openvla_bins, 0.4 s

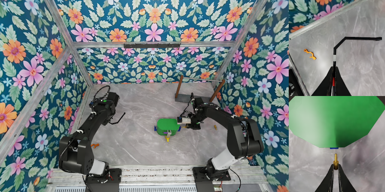R 296 210 890, -25 59 77, 3 -79 62, 11. L -258 144 822, -43 37 82, 49 -67 56, 6. Camera 888, -1 -63 -78

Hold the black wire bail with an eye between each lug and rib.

128 128 128 128 129 129 0 165 122 131 127 164 174 0
